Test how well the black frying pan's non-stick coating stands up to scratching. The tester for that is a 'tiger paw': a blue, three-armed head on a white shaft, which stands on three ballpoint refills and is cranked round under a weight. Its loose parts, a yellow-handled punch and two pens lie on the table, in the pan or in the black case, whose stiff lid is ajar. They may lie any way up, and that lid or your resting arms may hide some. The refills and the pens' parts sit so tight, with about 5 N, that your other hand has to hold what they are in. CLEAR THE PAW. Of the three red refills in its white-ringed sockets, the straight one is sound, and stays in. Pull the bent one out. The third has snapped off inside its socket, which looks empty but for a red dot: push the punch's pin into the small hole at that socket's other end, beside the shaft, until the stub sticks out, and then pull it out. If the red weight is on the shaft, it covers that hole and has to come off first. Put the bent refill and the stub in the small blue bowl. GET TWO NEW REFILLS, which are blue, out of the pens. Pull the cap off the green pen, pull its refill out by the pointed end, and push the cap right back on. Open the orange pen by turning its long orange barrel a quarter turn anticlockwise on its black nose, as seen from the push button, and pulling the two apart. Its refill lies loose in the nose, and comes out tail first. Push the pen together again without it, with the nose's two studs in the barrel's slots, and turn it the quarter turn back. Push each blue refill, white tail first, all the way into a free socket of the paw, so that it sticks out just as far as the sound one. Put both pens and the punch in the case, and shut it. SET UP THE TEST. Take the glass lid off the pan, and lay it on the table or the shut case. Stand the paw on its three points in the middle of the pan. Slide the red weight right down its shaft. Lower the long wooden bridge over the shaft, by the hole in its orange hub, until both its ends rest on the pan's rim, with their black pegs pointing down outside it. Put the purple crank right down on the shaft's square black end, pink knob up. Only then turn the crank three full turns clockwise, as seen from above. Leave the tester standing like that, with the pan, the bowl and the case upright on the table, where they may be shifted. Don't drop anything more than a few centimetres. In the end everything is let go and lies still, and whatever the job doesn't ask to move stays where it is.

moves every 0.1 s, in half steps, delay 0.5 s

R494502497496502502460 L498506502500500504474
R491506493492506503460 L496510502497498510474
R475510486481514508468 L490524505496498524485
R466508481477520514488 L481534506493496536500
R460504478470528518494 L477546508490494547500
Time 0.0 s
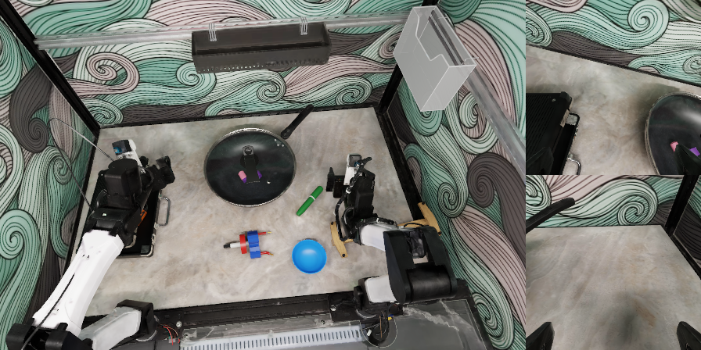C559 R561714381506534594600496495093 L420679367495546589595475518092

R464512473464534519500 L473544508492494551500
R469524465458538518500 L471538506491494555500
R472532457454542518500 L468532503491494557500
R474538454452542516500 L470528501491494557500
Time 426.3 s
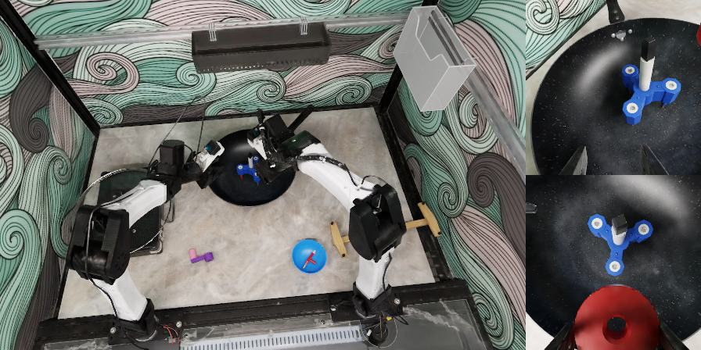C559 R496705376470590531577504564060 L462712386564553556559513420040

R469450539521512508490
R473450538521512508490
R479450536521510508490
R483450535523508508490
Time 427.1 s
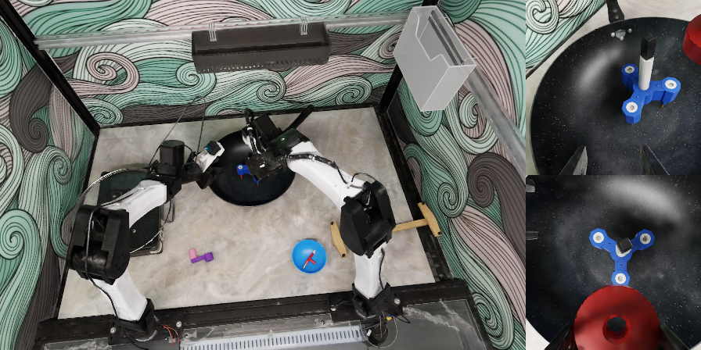C559 R493705377473590533582504558060 L462712385564553556559513420040

R485456529519502508490
R488470519513500507490
R495484508508500505490
R500490502
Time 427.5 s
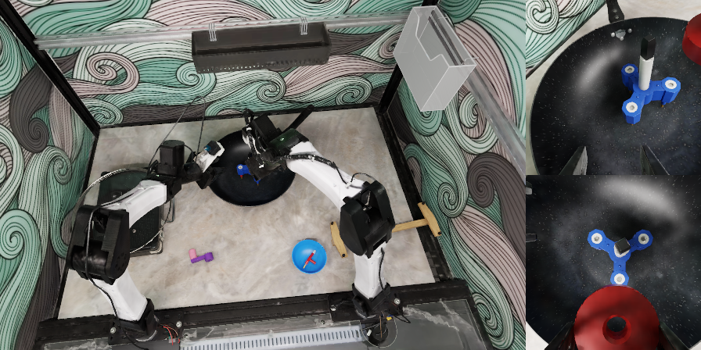C559 R492704379473590536582502557060 L462712385564553556559513420040

R502494498
R502496496
R502496496
R502496496
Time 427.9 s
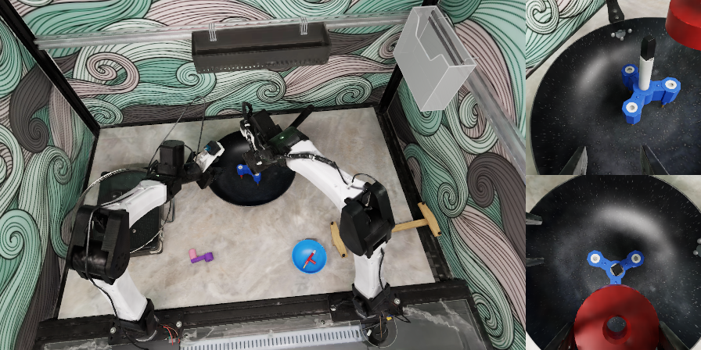C559 R491700382471586542583501556060 L462712386564553556559513420040

R502496496
R502498496
R502500496
R502504496
R502506496
R500506498
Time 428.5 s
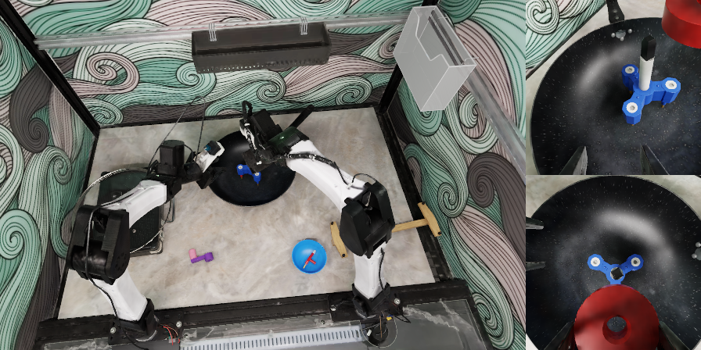C559 R490699382471586543583501556060 L462712386564553556559513420040

hold
hold
hold
R496498506
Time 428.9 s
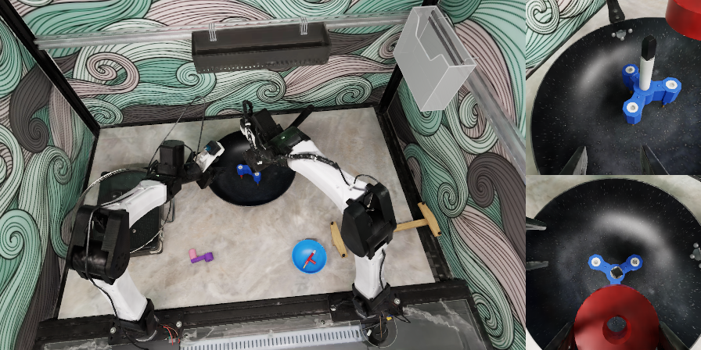C559 R491699382471586543583501556060 L462712386564553556559513420040

R491494513
R481486529
R472484540
R475498538
R481522531491500493490
R488534523487500491490
R488534523489500493490
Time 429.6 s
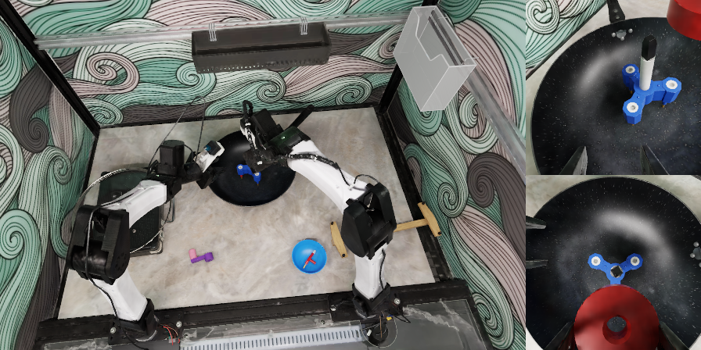C559 R490696383470585543583501556060 L462712386564553556559513420040

R495532516491500493490
R499532508492500495490
R499534506492500495490
R497538506494500496490
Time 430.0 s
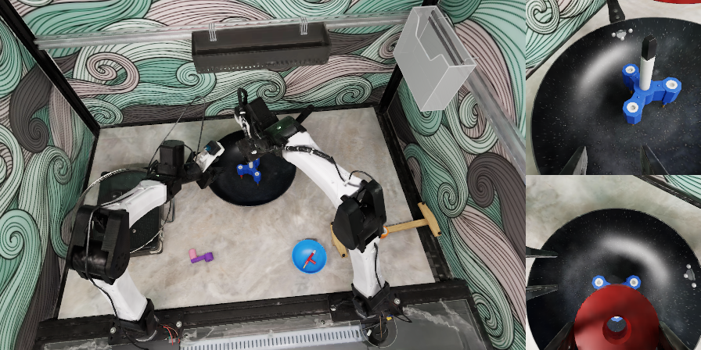C559 R486692389469584545583501556060 L462712386564553556559513420040

R497544508494500496490
R499546508494500496490
R499546508494500497490
R499542508
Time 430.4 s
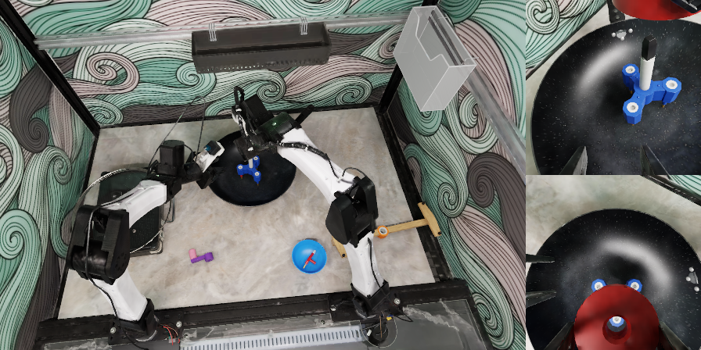C559 R485693390470584544583501556060 L462712386564553556559513420040

R497536510
R497528510
R495520510
R497520510
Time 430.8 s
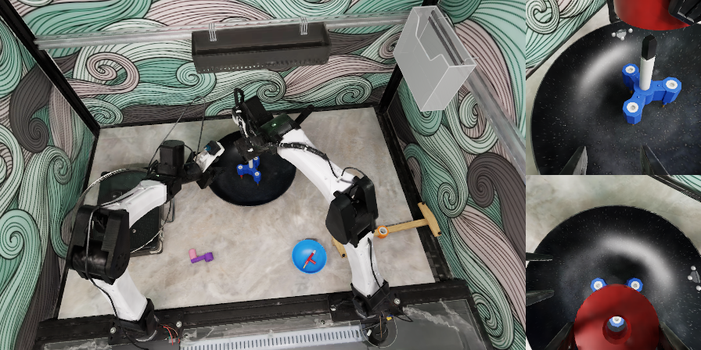C559 R485696390470585543583501556060 L462712386564553556559513420040

R497522508
R499522506
R498522504
R498520502
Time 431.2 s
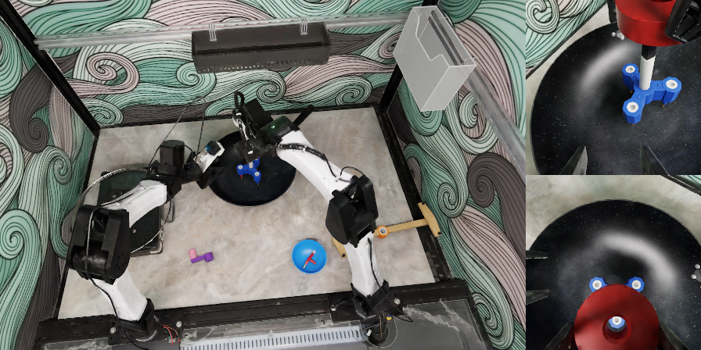C559 R485698390470585543583501556060 L462712386564553556559513420040

R500514500
R500506500
hold
hold
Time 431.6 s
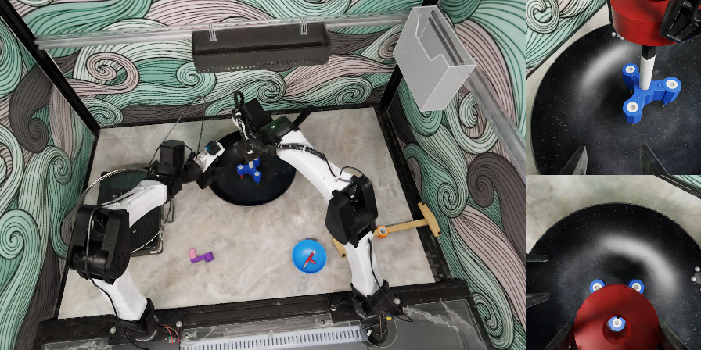C559 R484699390470585543583501556060 L462712386564553556559513420040

hold
R504498500
R506498503
R506498503
